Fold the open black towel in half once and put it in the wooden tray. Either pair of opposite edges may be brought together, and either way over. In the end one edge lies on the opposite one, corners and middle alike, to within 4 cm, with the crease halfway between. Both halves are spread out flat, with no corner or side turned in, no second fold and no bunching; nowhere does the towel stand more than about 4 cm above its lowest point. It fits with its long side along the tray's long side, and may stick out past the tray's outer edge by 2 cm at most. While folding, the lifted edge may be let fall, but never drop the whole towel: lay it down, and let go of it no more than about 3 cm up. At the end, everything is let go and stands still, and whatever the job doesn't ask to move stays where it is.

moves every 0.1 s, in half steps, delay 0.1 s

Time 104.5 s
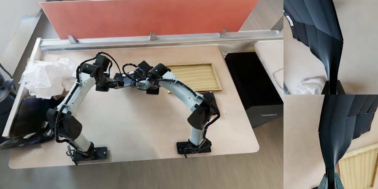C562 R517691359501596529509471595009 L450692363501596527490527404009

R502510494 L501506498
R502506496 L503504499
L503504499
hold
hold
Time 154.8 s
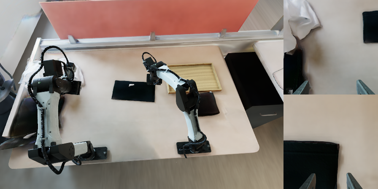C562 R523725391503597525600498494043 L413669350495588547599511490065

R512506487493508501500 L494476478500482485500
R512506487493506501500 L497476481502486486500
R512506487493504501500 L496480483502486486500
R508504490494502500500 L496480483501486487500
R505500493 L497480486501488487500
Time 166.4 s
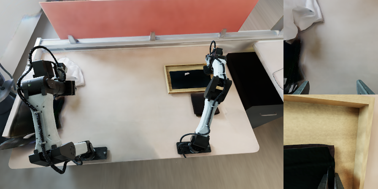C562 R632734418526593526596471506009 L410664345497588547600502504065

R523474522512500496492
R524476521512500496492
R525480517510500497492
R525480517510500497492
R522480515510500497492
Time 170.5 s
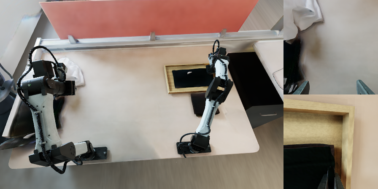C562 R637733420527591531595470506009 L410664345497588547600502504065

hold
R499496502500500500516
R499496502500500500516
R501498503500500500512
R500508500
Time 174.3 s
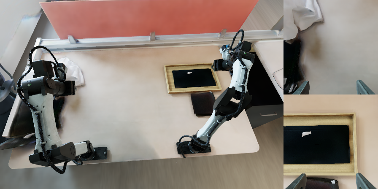C562 R622688397497585552600501505069 L410664345497588547600502504065

hold
hold
hold
hold
hold
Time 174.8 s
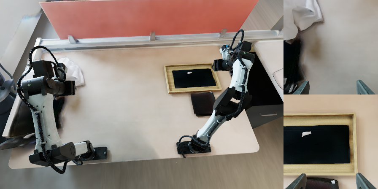C562 R622688397497585552600501505069 L410664345497588547600502504065

hold
hold
hold
hold
hold
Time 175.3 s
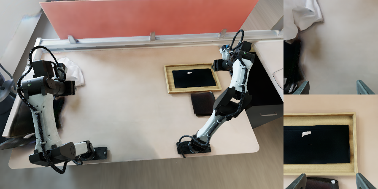C562 R622688397497585552600501505069 L410664345497588547600502504065

done
